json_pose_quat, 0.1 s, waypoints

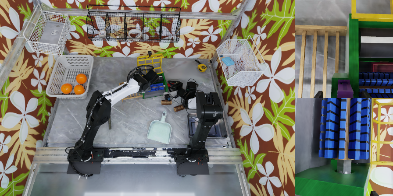R 455 -199 74, 73 63 -29, 29 10 95, 50. L 413 -2 107, 54 11 -84, 19 -98 0, 40. Camera -161 -26 981, 49 -2 -87, 0 -100 2
{"right": {"position": [0.455, -0.199, 0.074], "rotation": [0.219, 0.374, 0.709, 0.556], "gripper": 0.050}, "left": {"position": [0.413, -0.002, 0.107], "rotation": [0.028, -0.954, -0.094, -0.283], "gripper": 0.040}}

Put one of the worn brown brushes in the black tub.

{"right": {"position": [0.437, -0.216, 0.084], "rotation": [0.221, 0.382, 0.708, 0.552], "gripper": 0.051}, "left": {"position": [0.409, 0.002, 0.137], "rotation": [0.028, -0.954, -0.098, -0.282], "gripper": 0.041}}
